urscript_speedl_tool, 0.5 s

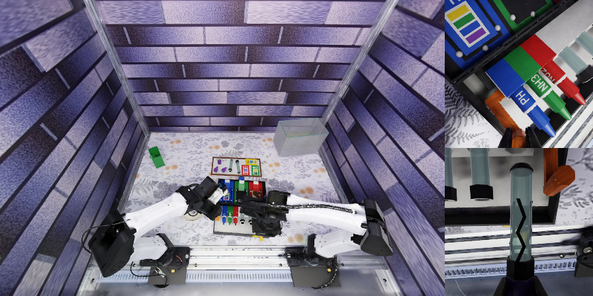R 162 766 204, 0 100 -8, 100 -1 -9, 21. L -19 802 298, 45 89 7, 71 -31 -63, 14. Camera 886, 0 76 65, 100 0 0

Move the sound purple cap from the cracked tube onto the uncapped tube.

speedl(in_tool([0.005, 0.006, -0.020, 0.03, 0.00, -0.06]), a=5) # right
rq_move(226) # right
speedl(in_tool([-0.008, 0.001, 0.003, 0.04, 0.04, 0.03]), a=5) # left
rq_move(255) # left
